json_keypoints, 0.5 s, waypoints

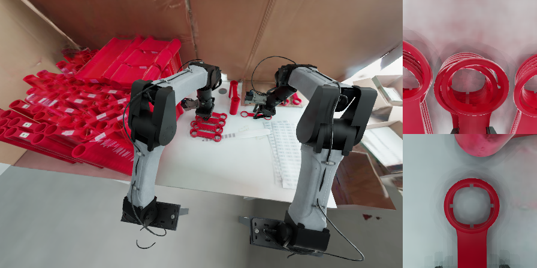R 480 -168 15, 1 42 -91, 100 -7 -2, 41. L 428 71 32, -1 0 -100, 99 -13 -1, 20. Camera 43 2 551, 48 13 -87, 13 -99 -8
{"right": {"points": [479.1, -219.3, 123.3, 449.8, -166.3, 15.2, 511.1, -170.6, 14.0]}, "left": {"points": [429.0, 70.8, 151.8, 448.0, 68.0, 31.7, 408.5, 73.1, 32.0]}}

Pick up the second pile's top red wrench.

{"right": {"points": [473.9, -219.4, 141.0, 445.1, -166.8, 32.5, 506.8, -171.7, 31.4]}, "left": {"points": [426.8, 64.4, 169.4, 444.0, 62.3, 49.2, 408.0, 67.2, 49.5]}}
